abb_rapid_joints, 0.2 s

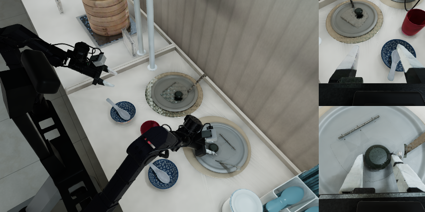R joints 8 130 -73 -23 -35 26, 533 -366 21, 67 -49 -56, -59 -81 1, 44. L joints -33 87 -44 -22 -7 9, 332 95 185, 64 -61 -47, -69 -72 -1, 63. Camera 113 -559 920, 33 47 -82, 81 -59 -1
T_ROB_R: MoveAbsJ [7.6,129.9,-73.3,-22.8,-35.3,26.3], vmax, fine, tool0;
T_ROB_R: g_MoveTo 43.7;
T_ROB_L: MoveAbsJ [-33.2,87.5,-43.5,-22.5,-6.5,8.9], vmax, fine, tool0;
T_ROB_L: g_MoveTo 62.7;

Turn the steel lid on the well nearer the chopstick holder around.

T_ROB_R: MoveAbsJ [11.6,134.0,-84.2,-8.3,-43.6,37.5], vmax, fine, tool0;
T_ROB_R: g_MoveTo 30.3;
T_ROB_L: MoveAbsJ [-27.0,84.5,-42.3,-21.9,-9.8,9.7], vmax, fine, tool0;
T_ROB_L: g_MoveTo 62.9;
